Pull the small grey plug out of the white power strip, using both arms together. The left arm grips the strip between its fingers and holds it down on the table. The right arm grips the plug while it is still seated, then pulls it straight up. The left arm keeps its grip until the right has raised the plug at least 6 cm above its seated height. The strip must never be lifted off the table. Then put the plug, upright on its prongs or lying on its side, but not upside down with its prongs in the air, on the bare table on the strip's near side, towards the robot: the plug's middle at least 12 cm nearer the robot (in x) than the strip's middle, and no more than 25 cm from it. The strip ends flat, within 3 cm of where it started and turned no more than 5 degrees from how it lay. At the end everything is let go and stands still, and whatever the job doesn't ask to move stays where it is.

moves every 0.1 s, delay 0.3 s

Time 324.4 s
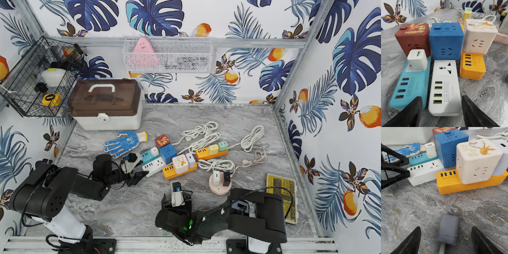C552 R481709325472548583596511525069 L449708355575539553558500418055

R502488493494499498500 L498494487498506501500
R502492493495499498500 L498493490499505500500
R499487493496499500500 L498486494502505499500
R496484495497499502500 L500482498505505498500
R495486496497499503500 L502483500505505498500
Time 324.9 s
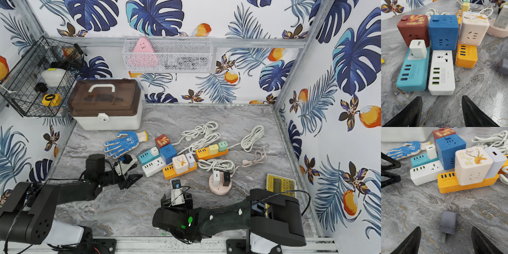C552 R483702322475555580597509524069 L443707349573548549557497418055

R495489498498500503500 L504485500505504498500
R495490498498499503500 L504485501506504497500
R494489498498499504500 L504483502507504497500
R493489498498499504500 L504483502507504497500
R493489499499499505500 L504483502507504497500
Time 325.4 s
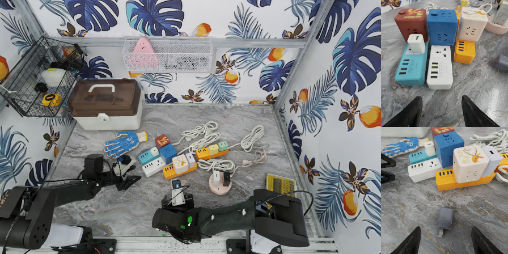C552 R484701321476557579597507524069 L442707348572551547557496418055

R492488499499499505500 L504483502507504497500
R492488499499499505500 L504483502507504497500
R492488499499499505500 L504483502507504497500
R492488499499499505500 L504485502506503497500
R492488499499499505500 L502490502504502498500
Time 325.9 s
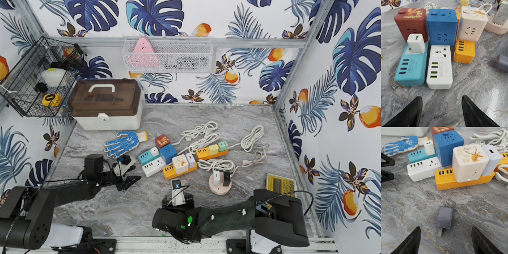C552 R484701321477557579597506524069 L442707347572551547556496418055

R493489499499500504500 L501494502503501499500
R496493499 L501496502
R499498499 L501496502
R501501499 L501496502
L501496502
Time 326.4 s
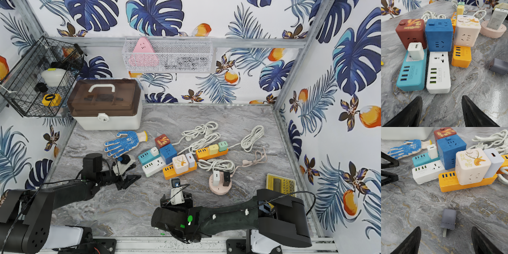C552 R482698321474557578596510524069 L443704347575547547554498416055

L501497502
L501497502
L500497502
L500498502
L500498502
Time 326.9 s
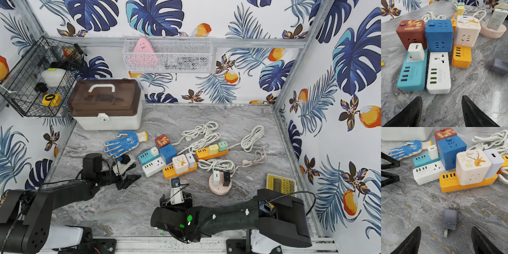C552 R482698320474557578596510524069 L443703348575547547554498416055

L501498501
L500498502
L500498502
L500498502
L500498501
L500498502
L500498501
L500498501
L500498501
L500498501
L500498501
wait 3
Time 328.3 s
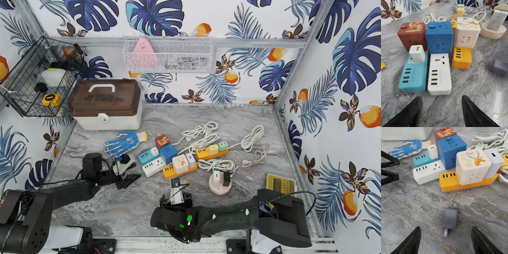C552 R482698320474557578597510524069 L443703348575546548554499416055

done
